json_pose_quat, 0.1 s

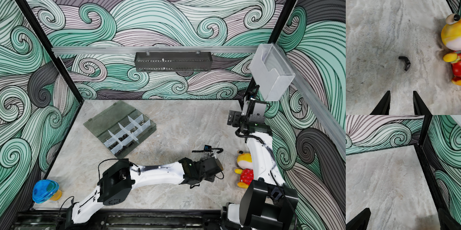R 400 -400 245, 76 -15 -64, -20 -98 0, 92. L 219 -242 78, 47 -42 -78, -38 -89 25, 31. Camera -109 -85 866, 64 1 -76, 1 -100 -1
{"right": {"position": [0.400, -0.400, 0.245], "rotation": [0.040, 0.900, -0.090, 0.425], "gripper": 0.092}, "left": {"position": [0.219, -0.242, 0.078], "rotation": [0.180, 0.931, -0.151, 0.281], "gripper": 0.031}}

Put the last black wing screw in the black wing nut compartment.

{"left": {"position": [0.229, -0.259, 0.065], "rotation": [0.182, 0.927, -0.138, 0.297]}}
